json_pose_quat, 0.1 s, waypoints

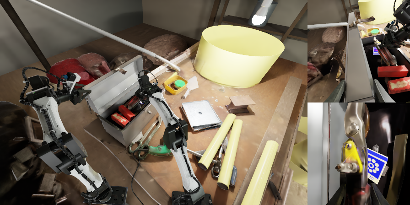R 531 96 212, 56 36 -74, -35 -71 -61, 37. L 397 353 386, 78 -55 -30, -61 -77 -19, 43. Camera -96 -25 846, 68 3 -74, 6 -100 1
{"right": {"position": [0.531, 0.096, 0.212], "rotation": [0.271, -0.895, 0.265, -0.235], "gripper": 0.037}, "left": {"position": [0.397, 0.353, 0.386], "rotation": [0.119, 0.740, -0.319, 0.580], "gripper": 0.043}}

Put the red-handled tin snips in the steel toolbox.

{"right": {"position": [0.526, 0.091, 0.206], "rotation": [0.253, -0.898, 0.279, -0.229], "gripper": 0.027}, "left": {"position": [0.397, 0.352, 0.386], "rotation": [0.120, 0.742, -0.318, 0.578], "gripper": 0.020}}
